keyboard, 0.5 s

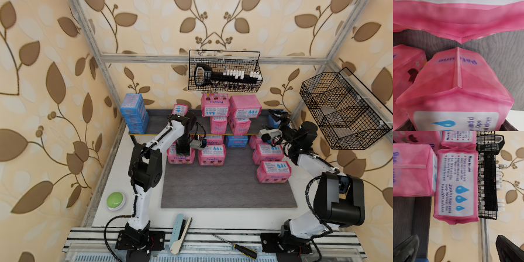R 335 603 581, -59 0 81, 0 -100 0, 92. L -66 783 517, -1 100 8, 1 8 -100, 67. Camera 882, 0 77 64, 100 0 0

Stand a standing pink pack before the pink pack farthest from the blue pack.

L> x41
